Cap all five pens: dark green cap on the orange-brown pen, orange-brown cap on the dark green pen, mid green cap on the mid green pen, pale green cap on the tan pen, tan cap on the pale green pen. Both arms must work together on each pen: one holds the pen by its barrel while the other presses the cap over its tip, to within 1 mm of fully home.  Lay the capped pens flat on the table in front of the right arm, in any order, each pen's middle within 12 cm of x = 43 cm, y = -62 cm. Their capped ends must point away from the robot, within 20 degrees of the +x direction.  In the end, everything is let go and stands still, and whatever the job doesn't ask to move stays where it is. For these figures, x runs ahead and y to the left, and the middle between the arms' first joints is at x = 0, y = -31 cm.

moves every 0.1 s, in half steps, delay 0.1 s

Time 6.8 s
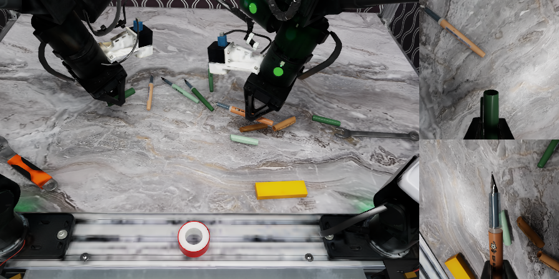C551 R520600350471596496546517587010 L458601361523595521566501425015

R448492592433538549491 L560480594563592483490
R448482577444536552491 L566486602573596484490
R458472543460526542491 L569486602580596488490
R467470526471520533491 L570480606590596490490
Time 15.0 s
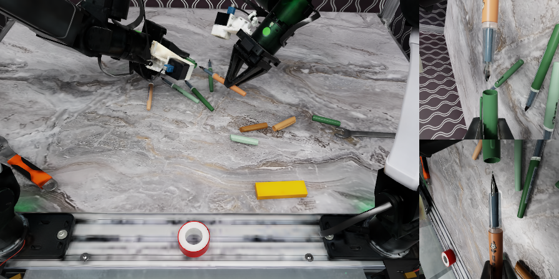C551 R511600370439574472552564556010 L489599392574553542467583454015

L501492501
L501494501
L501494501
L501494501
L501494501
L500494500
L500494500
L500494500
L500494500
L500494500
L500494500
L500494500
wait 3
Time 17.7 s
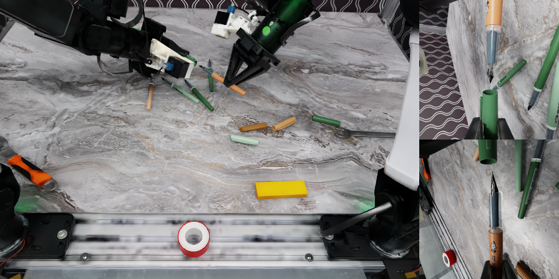C551 R511599370439574472552564556010 L489598392574552542467583455015

L500496503
L500496503
hold
hold
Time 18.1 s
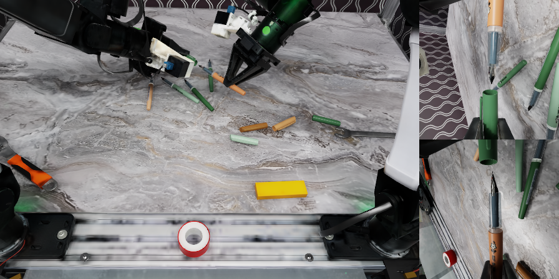C551 R511599370439574472552565556010 L489598392574552542467583455015

hold
R499498499500500503491 L494500503500498500490
R497494500 L493500504
R497494500 L493500504499496501490
R497494500 L494500503
R497496500 L496500501
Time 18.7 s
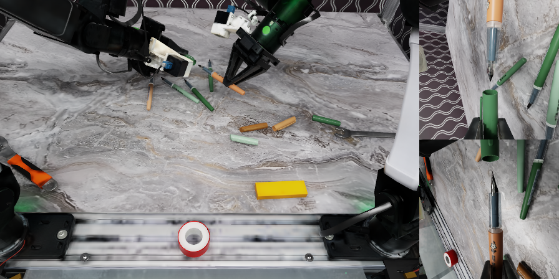C551 R510599370438573471552565556010 L488598392574553542467583454015

R499496501 L497500503
L497500503
R499496501 L497500503
R499496501 L497500503
L497500503
L497500503
L497500503
L497502503
L497502503
L497502503
L497502503
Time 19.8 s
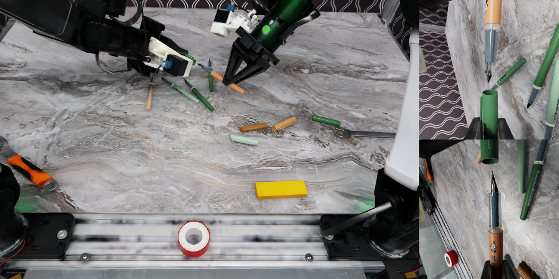C551 R510599370438573472551565556010 L488597392574553542467582454015

L497502503
L497502503
hold
R500498500500500503491 L501500501
R499498499
L507500496500502500490
L513500493
L515500490499504499490
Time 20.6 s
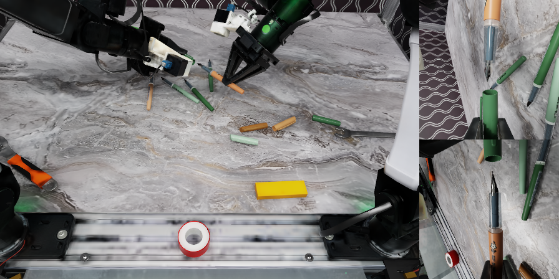C551 R510598370437572471551566555010 L488598392573553543467582454015

L517500488499506499490
L522500485499506499490
L525500483499508499490
L525500483499508499490
L525500483499508499490
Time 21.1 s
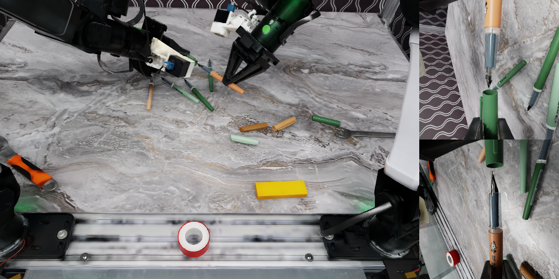C551 R510598369437572471551566555010 L489597391574553542466582454015

L528502477499510499490
L531502474499510499490
L533502471500510500490
L538502467500512500490
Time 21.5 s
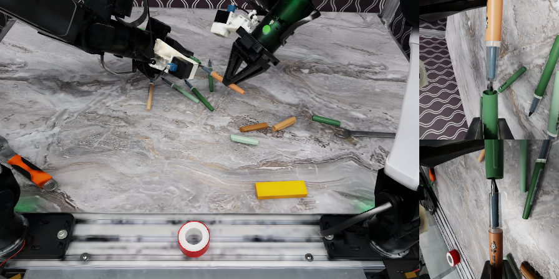C551 R510599369437572471551567554010 L491597390574553540465582455015

R497496506503500503491 L537500464500506500490
R493494510506500506491 L533498463500496500490
R488490519511500508491 L530496457499494499490
R482486524516498512491 L532498450497494497490
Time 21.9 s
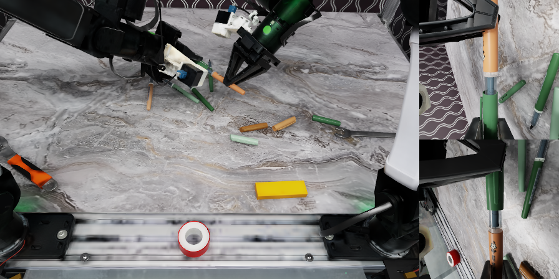C551 R510599369437572471551567554010 L496597386574554539462583459015

R484488526516498510491 L522502463494494494490
R485490527514500508491 L518504470493498493490
R485490527513502507491 L519504471493502493490
R485490527513502507491 L519504471491504492490
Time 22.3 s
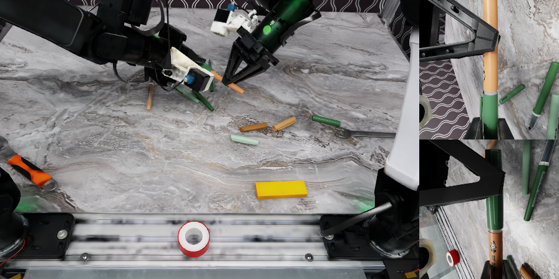C551 R510598369436571471549567556010 L497596383571555543462583459015

R485490527513502507491 L519504471491506492490
R485490527513502507491 L519504471491506492490
R485490527513504507491 L519504471491506492490
R485490527513504507491 L519504471491506492490
R486490526513502507491 L521504470491506492490
